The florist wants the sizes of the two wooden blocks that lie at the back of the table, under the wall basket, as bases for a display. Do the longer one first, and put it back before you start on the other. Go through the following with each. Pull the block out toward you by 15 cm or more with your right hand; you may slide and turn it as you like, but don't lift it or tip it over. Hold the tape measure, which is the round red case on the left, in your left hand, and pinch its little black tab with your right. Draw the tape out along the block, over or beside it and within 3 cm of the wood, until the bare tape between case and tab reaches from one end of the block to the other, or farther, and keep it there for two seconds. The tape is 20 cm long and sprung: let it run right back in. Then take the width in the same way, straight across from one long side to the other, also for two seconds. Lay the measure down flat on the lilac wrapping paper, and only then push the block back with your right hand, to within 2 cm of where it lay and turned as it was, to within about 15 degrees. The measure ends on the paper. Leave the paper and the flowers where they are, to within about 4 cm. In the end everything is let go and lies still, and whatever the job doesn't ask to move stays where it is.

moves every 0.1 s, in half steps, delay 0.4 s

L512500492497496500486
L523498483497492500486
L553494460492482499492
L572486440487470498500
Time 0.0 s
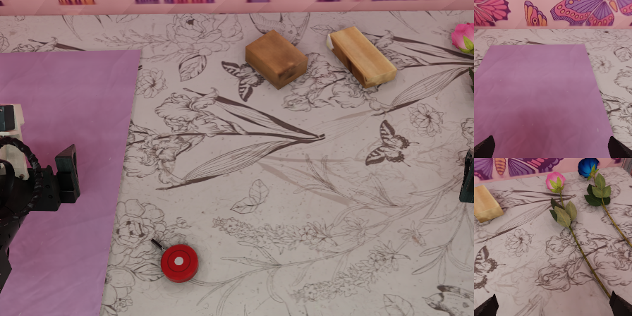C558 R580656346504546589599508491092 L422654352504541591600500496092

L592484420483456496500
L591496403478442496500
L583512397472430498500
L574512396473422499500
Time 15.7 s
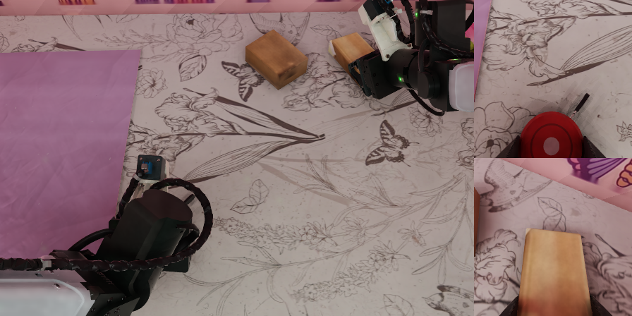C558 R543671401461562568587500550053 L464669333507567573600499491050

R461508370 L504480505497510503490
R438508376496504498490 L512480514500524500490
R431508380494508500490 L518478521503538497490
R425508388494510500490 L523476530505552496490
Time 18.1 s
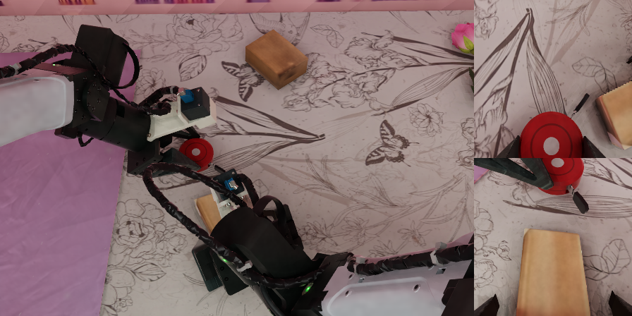C558 R488671328463564567588502547091 L475664356570571506502506400050

R492422531519504510500 L507476449478534490490
R485454550529502512500 L505474448478520490490
R481472567537502515500 L505474456479510491490
R476482576541502517476 L506476464481504490490
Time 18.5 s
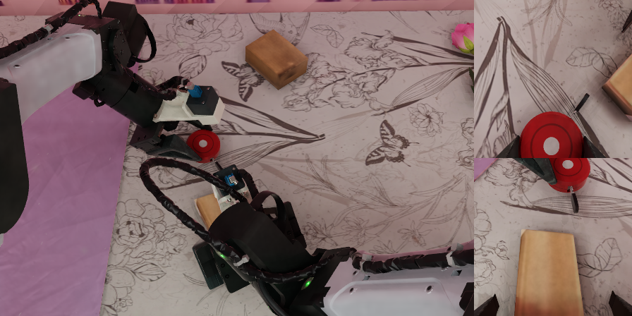C558 R489667328465565567589501546091 L477666361567573485469508405050

R475486575540500516476 L508478472482500492490
R474486562534500515487 L508478475484500490490
R473486555529500515500 L509480479485500492490
R481488540520500511500 L507484483486498493490
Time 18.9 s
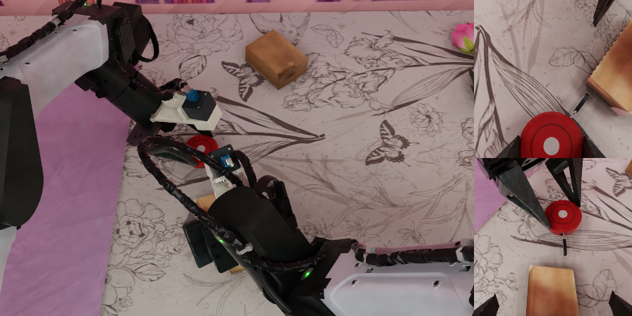C558 R486662334461555574589502546086 L477666358565572476459506409050

R488490529515500508500 L504492486489498496490
R496484520511500506500 L501498489493498498490
R496482514510500505500 L500502494
R498484510507500505500 L499504496
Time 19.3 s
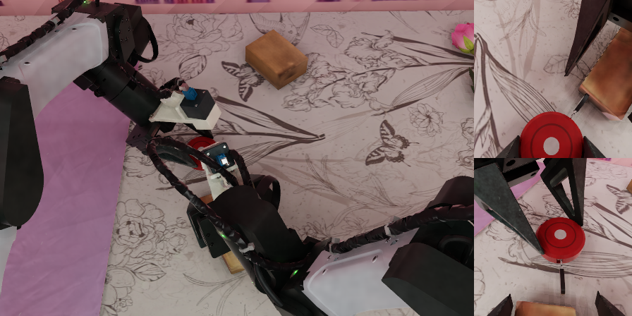C558 R482666342459545579589500546068 L477664356566570473459504409050

R499486508505500503500 L497504497
R501488507 L497504497
R501490507
R502492506
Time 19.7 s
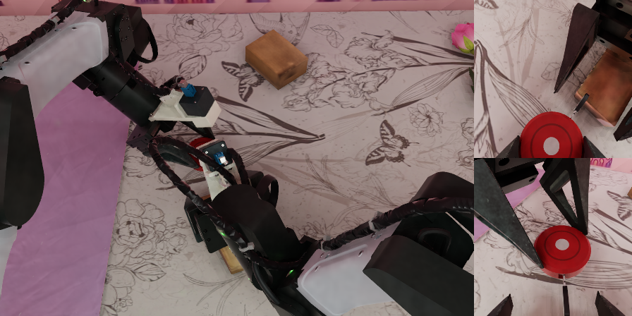C558 R481666344458541581589501546068 L478663355568568471459502409050

R501494504
hold
L500498503
L500498503
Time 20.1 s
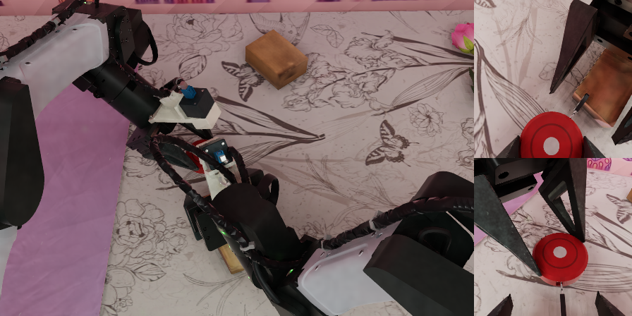C558 R481665345458540581589501546068 L478663354568567470459501409050

L500498503
L500496506
L500494503
L500494503
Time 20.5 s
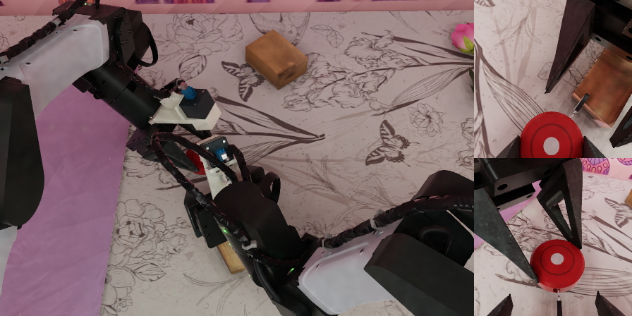C558 R481665346457539582589501546068 L478664354567567470459500409050

L500494503
L500494503
L500496503
L500496503
L500496503
L500496503
L500496503
L500496503
L500496503
L500496503
R502502499500500500460 L500496503
R502502499500500500460 L500496503
R502502499500500500460 L500496503
R502502499500500500471 L500496503
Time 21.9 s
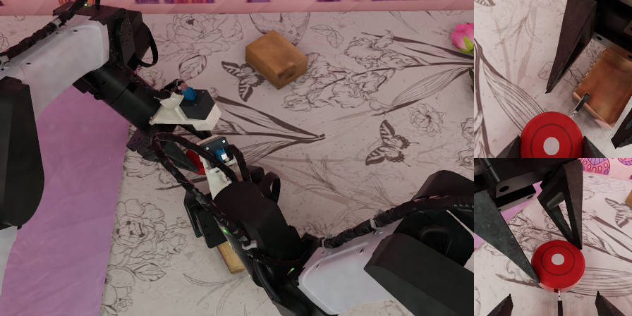C558 R481665345457539582589501546068 L478664354568567470460500409050

R502502499500500500482
R496500495
R496500495
R497500497
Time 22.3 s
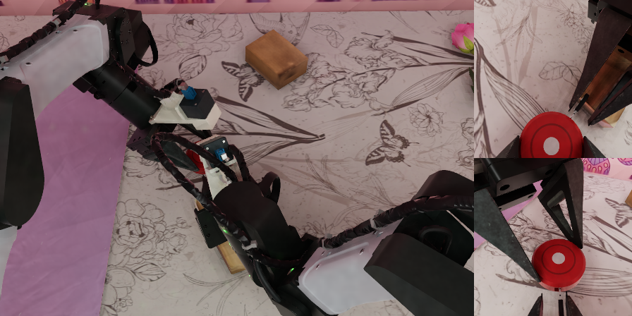C558 R481665346458539582589501546010 L478664354567568470459500409050

R505498488
R512494477
R528490447
R543482421 L502496499
R557482395 L502496499
R563484383
